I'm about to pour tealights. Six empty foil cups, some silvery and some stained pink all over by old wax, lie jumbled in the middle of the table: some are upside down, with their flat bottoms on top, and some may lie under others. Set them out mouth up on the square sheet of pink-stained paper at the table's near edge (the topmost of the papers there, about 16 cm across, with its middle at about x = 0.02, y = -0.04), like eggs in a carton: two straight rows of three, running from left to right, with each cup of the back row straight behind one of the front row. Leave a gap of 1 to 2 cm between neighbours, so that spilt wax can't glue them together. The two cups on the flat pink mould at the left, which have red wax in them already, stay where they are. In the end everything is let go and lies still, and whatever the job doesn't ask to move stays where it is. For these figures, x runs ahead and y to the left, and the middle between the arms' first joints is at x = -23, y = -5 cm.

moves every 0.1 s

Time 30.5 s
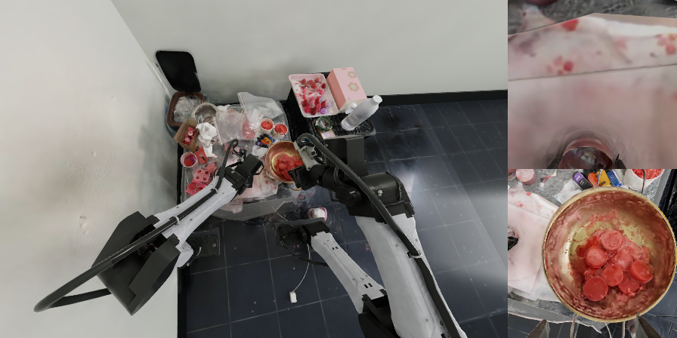C573 R546620288479587544590499544060 L496664291501595532600501493036

hold
hold
hold
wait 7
L498500500
L497498501
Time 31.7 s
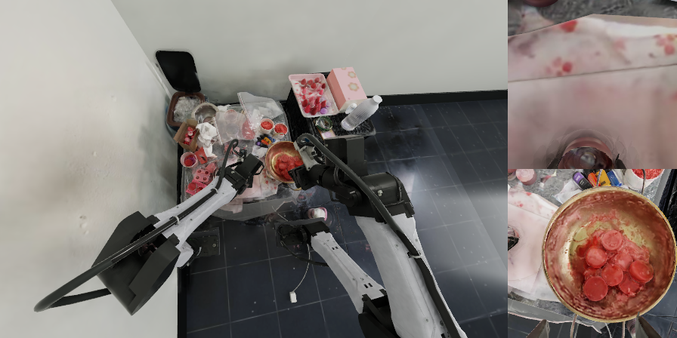C573 R546620288479587544590499544060 L496664291502595532600501492036

L497498501
L497498501
L498498501
L499498500
L499498500
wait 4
L500498501
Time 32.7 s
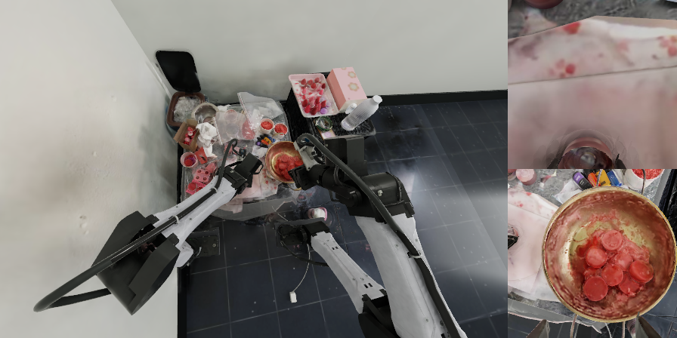C573 R546620288479587544590499544060 L496664291501595532600501492036

L501498501501499499514
L500498501501499500508
L501498501
L502497502
L502497502
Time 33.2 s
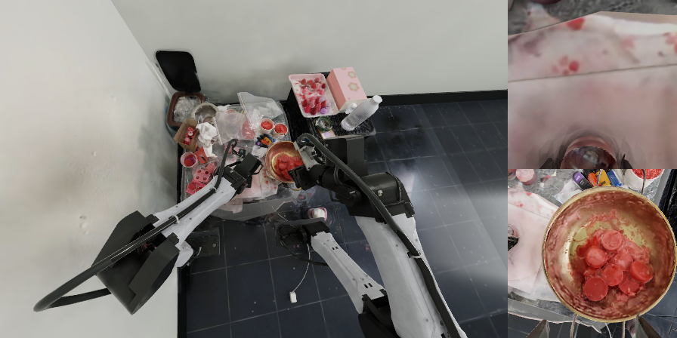C573 R546620288479587544590499544060 L495664291501595531600502492044

L502497502
L502497502
R488506508500496500500 L504487504504500497500
R476511516500492500500 L506477506507500495500
R476511515500492500500 L506475506507499494500
R474514513499491500500 L506469507509499493500
R471514516500490500500 L506467507509500493500
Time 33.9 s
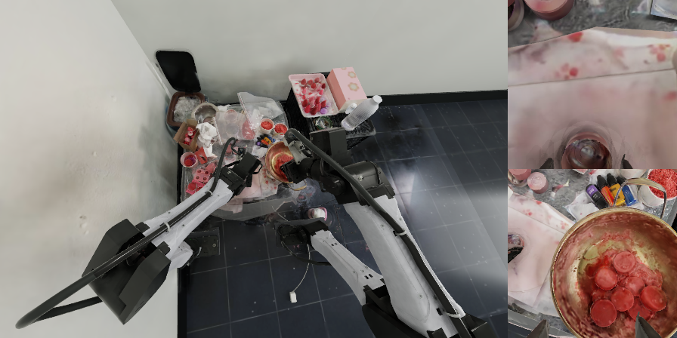C573 R540622293475587542586499551060 L496660291503594535600499492044

R467517518500488500500 L506466507510500492500
R465519518499487499500 L499468503508500494516
R464516518500487500500 L491470500506501496516
R462515519500486500500 L485473497504502498508
R473508512501489500500 L491480498504503498500
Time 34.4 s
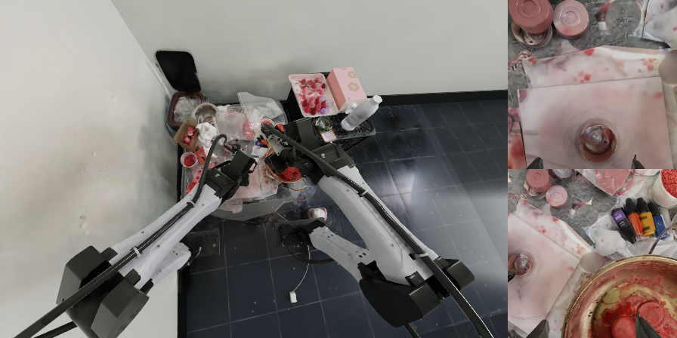C573 R525631303470588537578500563060 L492651292507591541600496493060

R472509512501488500500 L488480496504504498500
R469509515502487500500 L482479492503505499500
R462513520502485500500 L475474491504505499500
R472511511500488500500 L486477496504505498500
R472511511501487500500 L484478495504506499500
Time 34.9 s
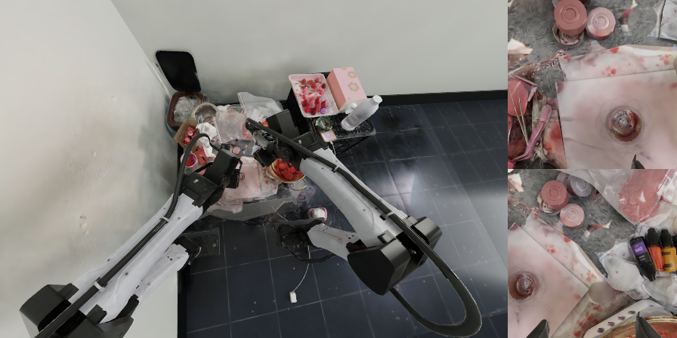C573 R515636309466588532569501572060 L483645289507590542599497491060

R468510515502486501500 L478478491503506500500
R461515519502484501500 L471473490504506499500
R472513510500488500500 L483477494505506499500
R472515509500487500500 L484479494505507499500
R469515513502486501500 L479480491503508500500
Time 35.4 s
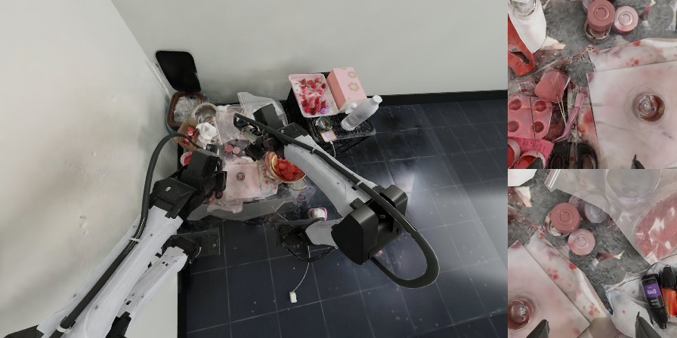C573 R505641317461588528560501580060 L472638285507590542599498488060

R463520516502484501500 L471474489504507500500
R468531510500484500500 L472470490506509499500
R473536506500484500500 L474468492507510499500
R478537502501485500500 L477468495507510499500
R483527499501487500500 L488470500508510499500
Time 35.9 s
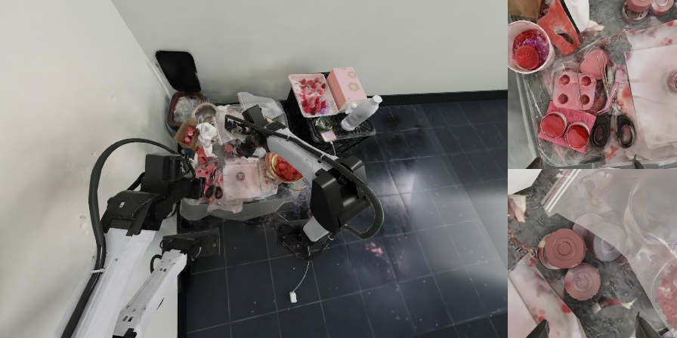C573 R496652323458588523548501588060 L457633279506591540599499487060

R488515495500491500500 L491470502509510499500
R491506494500493500500 L492471501508509499500
R492503495501495501500 L491471502508507499500
R492503496501495501500 L493472504509507499500
R493503496500496501500 L495475504508507500500
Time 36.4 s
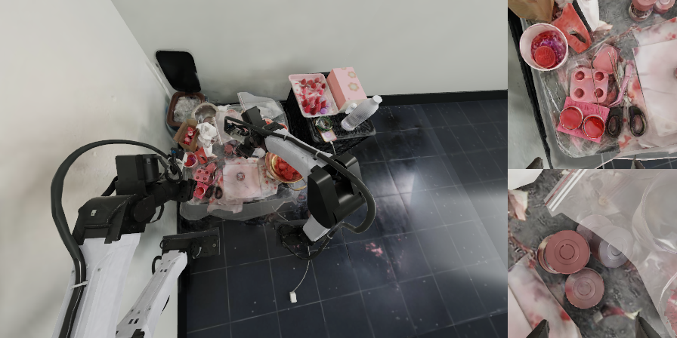C573 R495655323456588521544500590060 L451629277509591541598499481060

R493504495500496500500 L497476504508506500500
R493504495500496500500 L498476504508506500500
R494504495500496500500 L498477504508505499500
R494504495500496500500 L497477504508504499500
R494504495500497500500 L498477504508504500500
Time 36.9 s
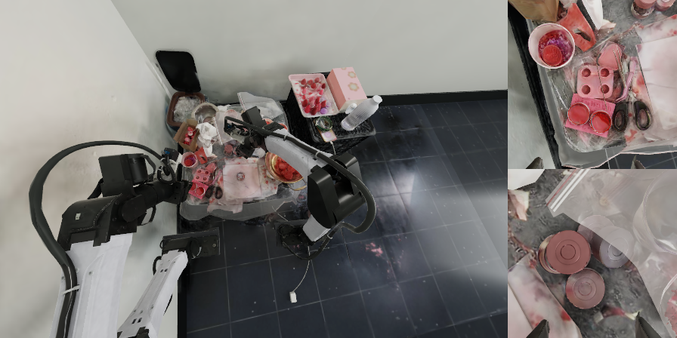C573 R494655322456587521543500590060 L448627276510591541598499479060

R493504495500497500500 L501478505508504500500
R494504495500497500500 L502480506508504500500
R494504495500497500500 L503482506508503499500
R494504495500497500500 L503482505507502499500
R494504495500497500500 L504482505507502499500
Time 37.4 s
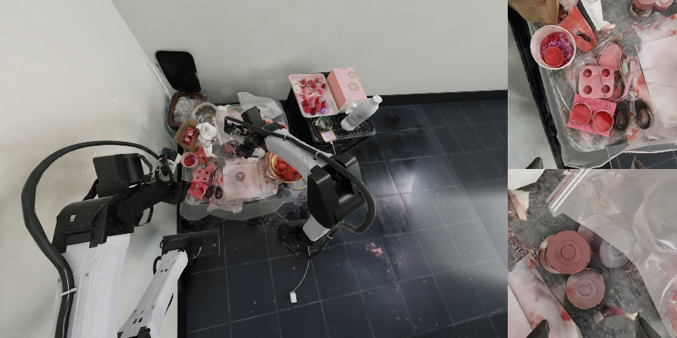C573 R494655322456587521543500590060 L447626276510590542597499477060

R494504495500497500500 L503482505507502500500
R495504496 L503482506507502500500
R497504497 L503482506507502500500
R499504498 L503482506507502500500
R500503498 L503482506507502500500
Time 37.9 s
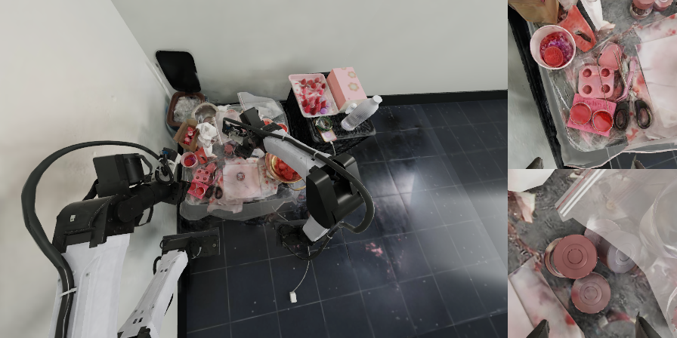C573 R493655322456587520542500591060 L447625276510590542597500477060

R500503498 L503482506507502500500
R499503498 L503486504506502499500
R500503498 L503492502504501499500
R500503498 L502496501
R500503498 L501498501
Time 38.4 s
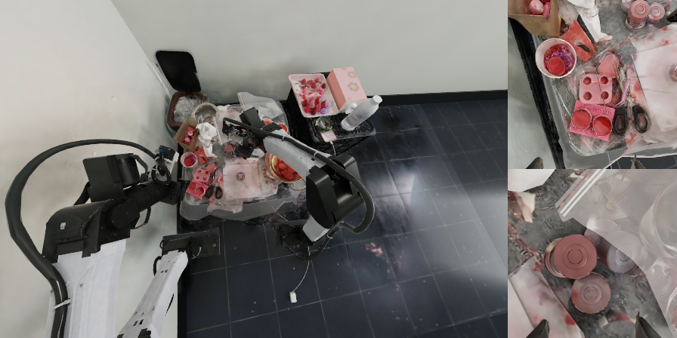C573 R493655322456587520541500591060 L448622277511588546597501476060

R500503498 L501498502
R500503498 L501498502
R500503498 L501498502
R500503498 L501498502
R500503498 L501498502
R500503498 L501498501
R501502499 L500498501
R501502499
R501502499
R501502499
R501501499
hold
R499507501
R496513502
R495516501
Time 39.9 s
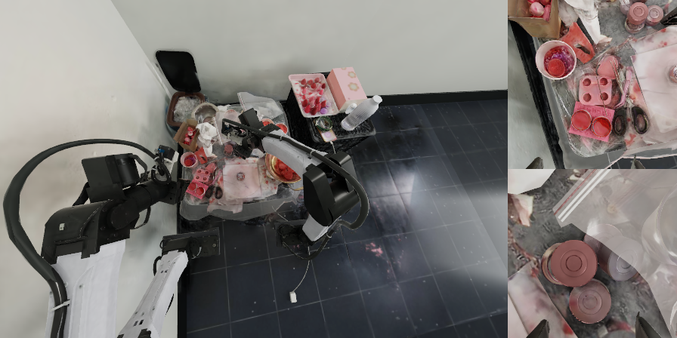C573 R492657322455587521541500591060 L448621277511588547597500476060

R496515500
R499509499
R500508500
R499508500
R499510500
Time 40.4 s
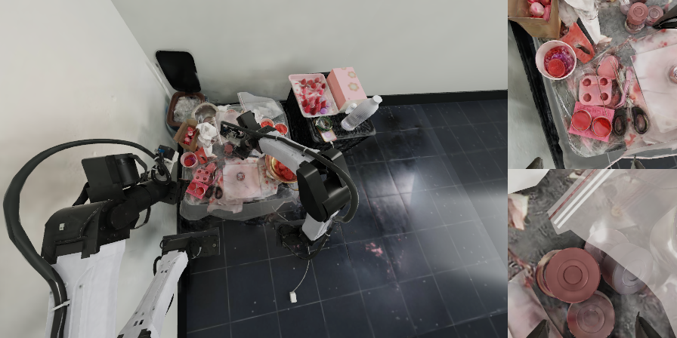C573 R490661323455587520540500592060 L448621277511588547597501476060

R498511500
R499509500
R500506500
R501503500
R502502501
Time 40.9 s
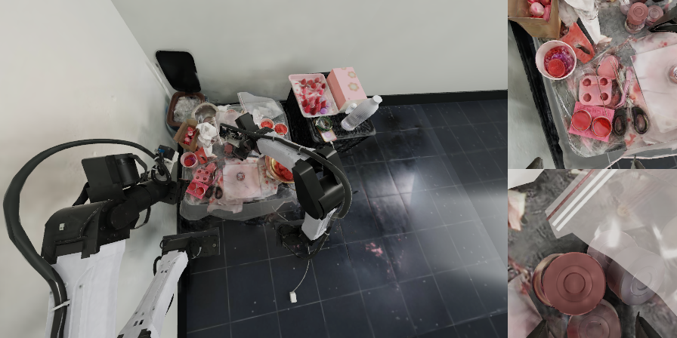C573 R489664323455587519539500592060 L448621277511588547597500476060

R502502501
R502502501
R502501500
R502501500
R502501501
R502501501
R502501501
R502501500
R502501501
R502501500
R502501501
R502501500
R502501500
R502501500
R502501501
R502501501
R502501500
R502501500
R502501500
R502501501
R502501500
R502501500
R502501500
R502501500
R502501500500500499472
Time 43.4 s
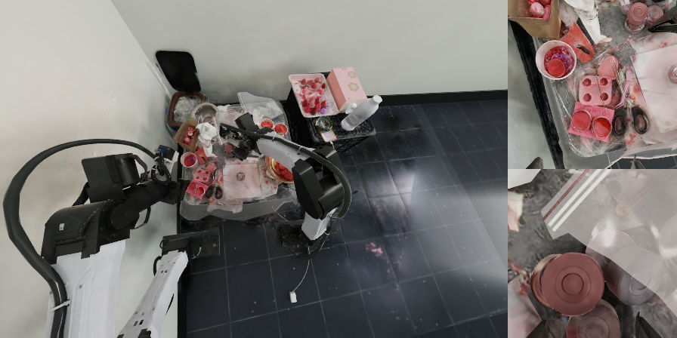C573 R489664323455587519540500592053 L448621277511588547597500476060

R502501500500500499472
R502501500500500499487
hold
hold
hold
R503487500501501500506 L507496501507500496515
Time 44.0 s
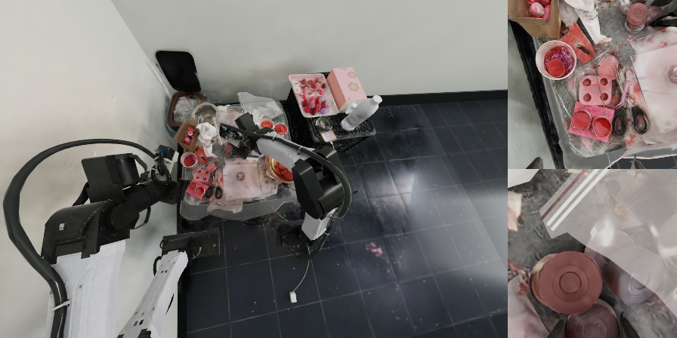C573 R489664323455587520540500591037 L448621277511587548597501476064

R505474499502501501500 L514491501514499492515
R506465499501506505500 L521492497517499488507
R506457501501511511500 L524499493515500485500
R504455501500515516500 L526502494513501483500
R504457500498518519500 L527503495512503482500
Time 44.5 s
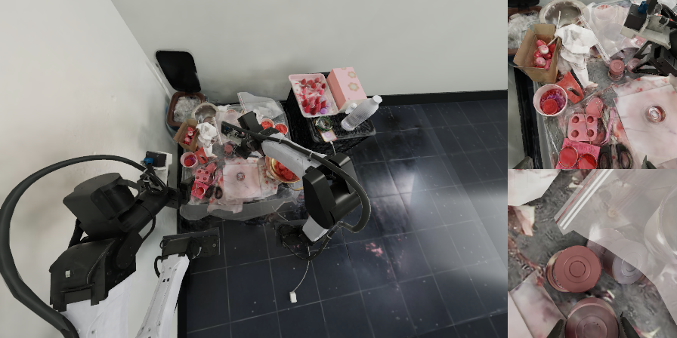C573 R490657322453585522547503588037 L453612278518567572597498477074

R504463496494518521500 L528502495512505482500
R503466492492518522500 L528503495511506482500
R502467489491517523500 L528503495511508482500
R502466487490516524500 L527503495510509482500
R502466486489516524500 L527505496509511483500
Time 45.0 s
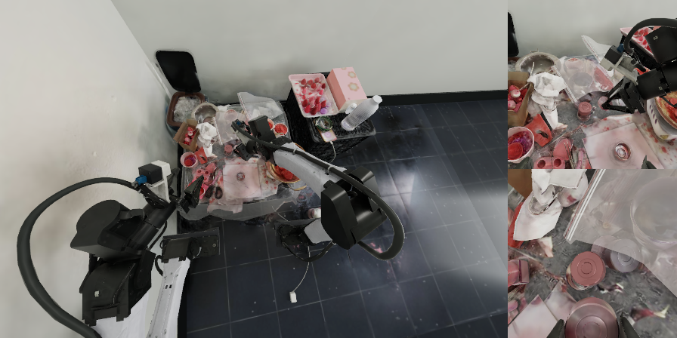C573 R492649319439573530564524573037 L463604278537535586593487466074

R502466486488515524500 L528505496509513483500
R502466485488514525500 L528506496508515484500
R502465484488513525500 L528507495507516485500
R503464483487511525500 L529507496506517486500
R503463482486510525500 L529507496505518486500
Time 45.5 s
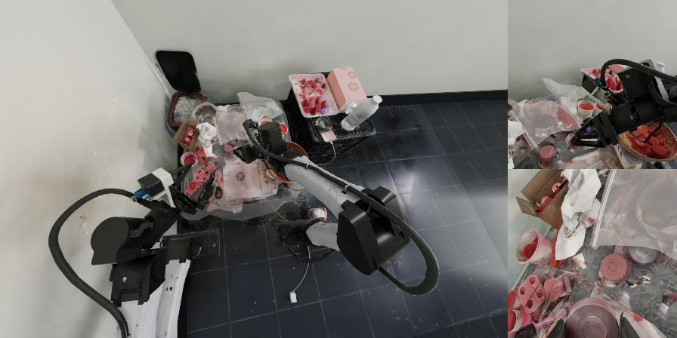C573 R493641313426558534565551556037 L473596277557503582582484445074

R503464482486509525500 L527509497504519488500
R503464481485508525500 L526512499503520489500
R503465480484506525500 L527518502501522491500
R504465479483505525500 L528522504498523492500
R504465478482503525500 L528528507497523494500
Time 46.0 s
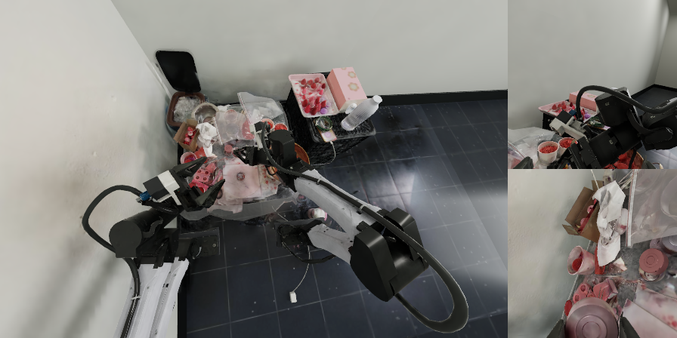C573 R494631307415539534551576539037 L483590277576478562562494422074

R504466478482502525500 L527531509497523495500
R504466477481500524500 L519533508492516497500
R505467476480498523500 L510532505486509498500
R505466476480496522500 L504520498490504499500
R505466475480495521500 L502515498494502500500
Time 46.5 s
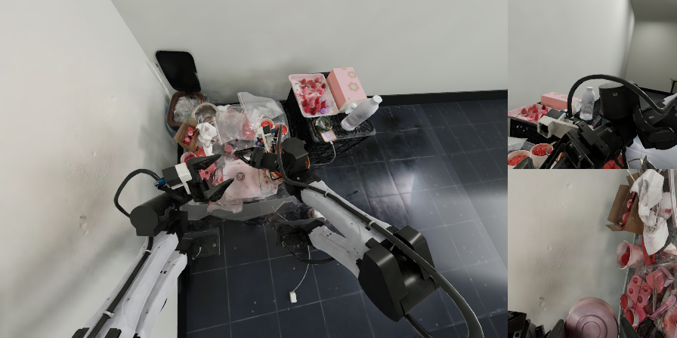C573 R495620299406519529526594521037 L489594279584476548548492412074

R506466473479493520500 L502515499494501500500
R506466473478492519500 L501514499495500500500
R506468474479491517500 L501514500495500500500
R506472476480491514500 L501514500495500500500
R506476479483491511500 L501514500495500500500
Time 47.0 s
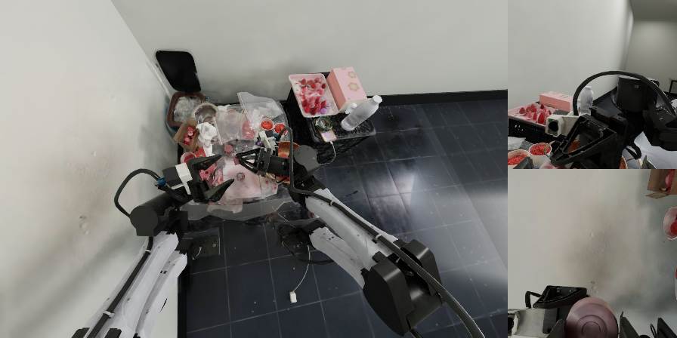C573 R495610291402503519503600498037 L489594279585476548547492412074

R505483485489494507500 L501514500495500500500
R505485487491494506500 L501514500495499500500
R505485488493495505500 L500512501495499500500
R505485489494495505500 L499507501
R505485489495495504500 L499504501
